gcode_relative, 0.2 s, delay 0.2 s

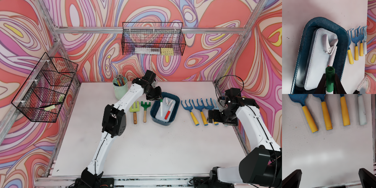R 278 -356 176, 22 -4 -97, -18 -98 0, 96. L 475 -63 135, 17 -62 -76, -14 -78 61, 14. Camera -123 67 899, 64 -1 -77, -1 -100 0

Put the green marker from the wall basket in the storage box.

T1 G91 G1 X0.0 Y0.0 Z0.0 A0.0 B0.0 C0.0 S96.2
T2 G91 G1 X-2.0 Y-1.1 Z-17.4 A0.8 B1.1 C-0.2 S0.0
